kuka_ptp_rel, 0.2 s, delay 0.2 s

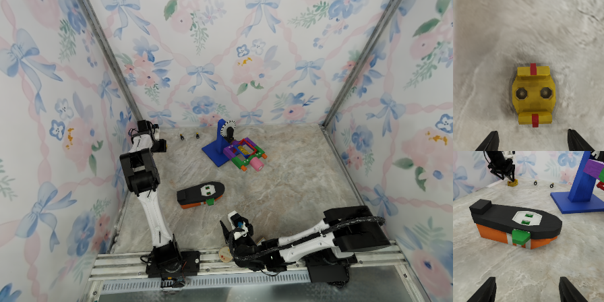R joints 95 102 43 27 63 27, 118 88 127, 85 46 -26, 48 -88 0, 55. L joints 17 136 110 -35 7 14, 556 451 45, 49 1 -87, 2 -100 -1, 60. Camera -123 113 859, 62 -3 -78, -5 -100 1

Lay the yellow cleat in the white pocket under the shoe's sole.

R: GRIP(56.3)
L: PTP_REL {A1 -0.08, A2 0.83, A3 0.50, A4 0.38, A5 -0.05, A6 -0.08}
L: GRIP(58.8)
